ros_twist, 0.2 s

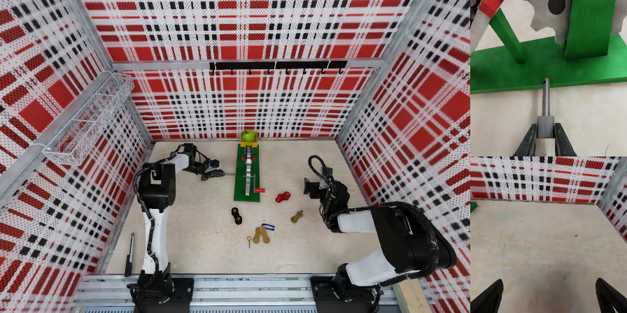R 394 -315 99, 94 -8 -34, -6 -100 7, 93. L 473 130 46, 7 -87 -50, -97 6 -23, 17. Camera -50 52 806, 64 0 -77, -1 -100 -1

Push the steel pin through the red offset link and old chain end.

right_twist: {linear: {x: 0.000, y: 0.000, z: 0.000}, angular: {x: 0.00, y: 0.00, z: 0.00}}
right_gripper: {position: 0.093}
left_twist: {linear: {x: 0.002, y: -0.001, z: 0.000}, angular: {x: -0.01, y: -0.01, z: -0.01}}
left_gripper: {position: 0.003}
